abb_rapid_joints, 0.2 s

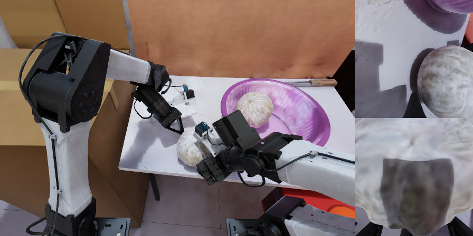R joints 34 59 22 -25 -3 -5, 187 -95 35, 36 30 -88, 64 -77 0, 84. L joints -21 118 78 -51 40 36, 299 -6 41, -26 -60 -76, -76 -36 54, 0. Camera -81 0 558, 64 1 -76, 1 -100 0
T_ROB_R: MoveAbsJ [34.0,58.8,22.0,-25.3,-2.5,-5.4], vmax, fine, tool0;
T_ROB_R: g_MoveTo 84.3;
T_ROB_L: MoveAbsJ [-21.2,118.2,78.0,-51.3,40.4,36.2], vmax, fine, tool0;
T_ROB_L: g_MoveTo 0.0;

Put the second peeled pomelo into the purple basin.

T_ROB_R: MoveAbsJ [34.2,61.4,23.2,-21.8,-2.4,-5.2], vmax, fine, tool0;
T_ROB_L: MoveAbsJ [-22.7,118.4,75.1,-49.4,40.9,34.1], vmax, fine, tool0;
